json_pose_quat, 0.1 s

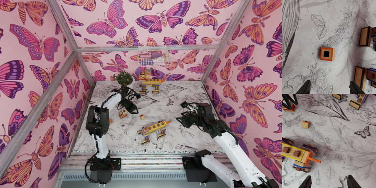R 235 -187 214, 56 47 -68, 62 -78 -3, 49. L 350 110 101, -7 -57 -82, -78 -48 40, 52. Camera -121 59 908, 62 1 -79, -1 -100 -2
{"right": {"position": [0.235, -0.187, 0.214], "rotation": [0.144, -0.868, -0.298, -0.371], "gripper": 0.049}, "left": {"position": [0.350, 0.110, 0.101], "rotation": [0.285, 0.853, -0.425, 0.103], "gripper": 0.052}}

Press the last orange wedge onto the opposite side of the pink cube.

{"right": {"position": [0.216, -0.253, 0.202], "rotation": [0.019, -0.920, -0.201, -0.336]}, "left": {"position": [0.359, 0.082, 0.084], "rotation": [0.318, 0.854, -0.395, 0.116], "gripper": 0.054}}
